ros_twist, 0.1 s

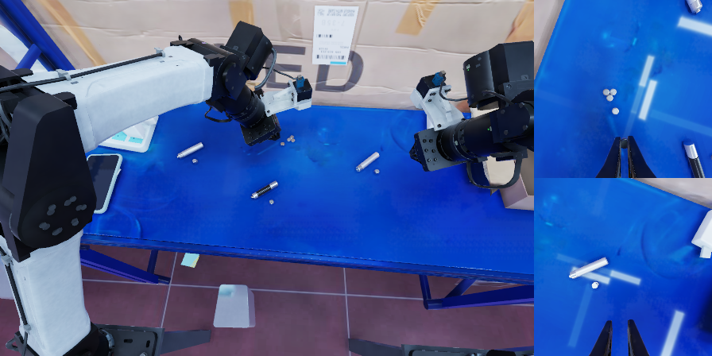R 361 -249 102, 39 12 -91, 30 -95 0, 16. L 420 27 67, 17 -42 -89, -95 -32 -3, 8. Camera 60 4 556, 46 6 -89, 6 -100 -4

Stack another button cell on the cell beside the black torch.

right_twist: {linear: {x: 0.000, y: 0.000, z: 0.000}, angular: {x: 0.00, y: 0.00, z: 0.00}}
right_gripper: {position: 0.016}
left_twist: {linear: {x: -0.220, y: 0.016, z: 0.011}, angular: {x: 0.07, y: 0.12, z: 0.75}}
left_gripper: {position: 0.006}
